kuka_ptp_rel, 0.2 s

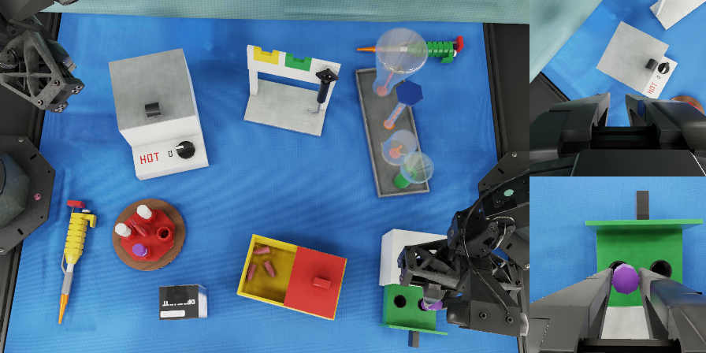R joints 17 -17 56 42 45 -95, -161 -253 97, -51 8 -86, 12 99 2, 17. L joints 20 -38 32 13 75 -23, 123 264 272, 34 -24 -91, -73 -68 -9, 16. Camera -180 4 819, 27 0 -96, 3 -100 1

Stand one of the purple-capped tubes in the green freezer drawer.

R: PTP_REL {A1 0.28, A2 -0.11, A3 0.06, A4 -0.18, A5 -0.15, A6 0.28}
R: GRIP(0.0)
L: GRIP(15.6)
